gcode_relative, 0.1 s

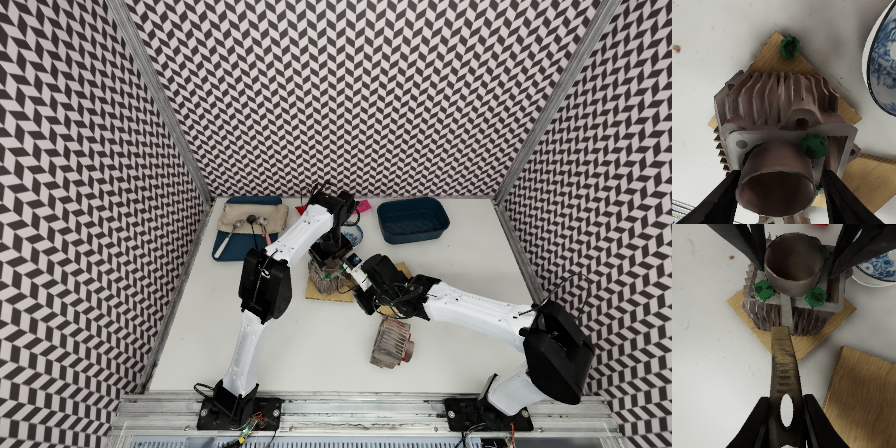R 278 1 121, 45 42 -79, 70 -72 1, 23. L 381 83 108, -1 0 -100, 59 -80 -1, 67. Camera -115 61 899, 63 1 -78, 0 -100 -1

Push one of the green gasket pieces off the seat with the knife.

T1 G91 G1 X1.1 Y1.0 Z-4.5 A0.2 B-0.1 C0.2 S8.7
T2 G91 G1 X-0.7 Y0.6 Z0.1 A0.2 B0.1 C0.0 S42.0
